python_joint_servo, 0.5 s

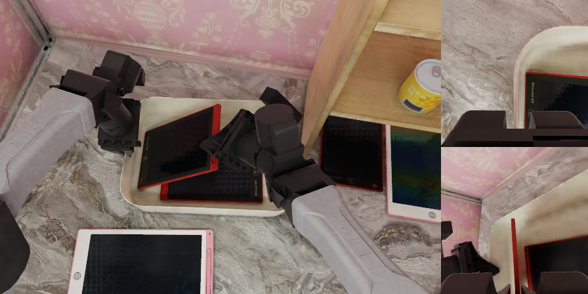R joints 32 125 95 -4 -18 54, 456 75 129, 52 68 -52, 4 -63 -78, 13. L joints -8 127 108 -58 -5 -17, 439 245 64, 23 5 -97, 16 -99 -1, 3. Camera 165 -6 775, 42 8 -91, 19 -98 1
right.servo_j([0.554, 2.177, 1.662, -0.061, -0.311, 0.944])
right.gripper.move(0.013)
left.servo_j([-0.138, 2.214, 1.880, -1.012, -0.083, -0.291])
left.gripper.move(0.003)

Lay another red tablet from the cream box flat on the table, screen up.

right.servo_j([0.558, 2.199, 1.702, -0.068, -0.324, 0.937])
right.gripper.move(0.000)
left.servo_j([-0.141, 2.210, 1.877, -1.009, -0.080, -0.301])
left.gripper.move(0.000)
